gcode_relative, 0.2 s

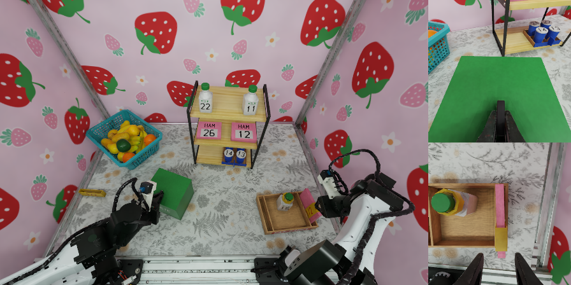R 176 -446 153, 34 3 -94, 10 -100 0, 34. L 218 145 148, 83 -33 -45, -37 -93 1, 9. Camera -52 -59 791, 63 0 -77, -1 -100 0

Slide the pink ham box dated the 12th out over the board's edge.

T1 G91 G1 X8.0 Y0.3 Z4.3 A-3.9 B-2.4 C2.4 S35.0
T2 G91 G1 X-2.9 Y1.5 Z1.2 A2.9 B5.3 C-0.5 S6.6
